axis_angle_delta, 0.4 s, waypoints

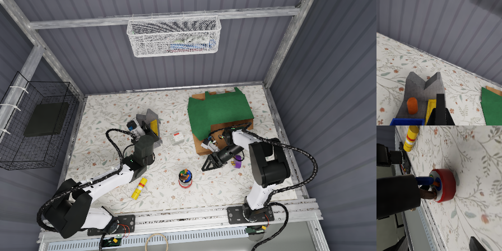R 198 -128 75, -35 79 -50, 31 -41 -86, 61. L 381 140 189, 97 11 -21, 18 -92 35, 8. Camera -87 -37 962, 51 -2 -86, -7 -100 -1

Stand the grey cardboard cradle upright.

right position: 0.0 0.0 0.0; rotation: -0.77 0.64 0.06 0.1; gripper: 6.0
left position: -2.0 -0.9 0.7; rotation: 0.90 -0.33 0.29 21.4; gripper: 0.0
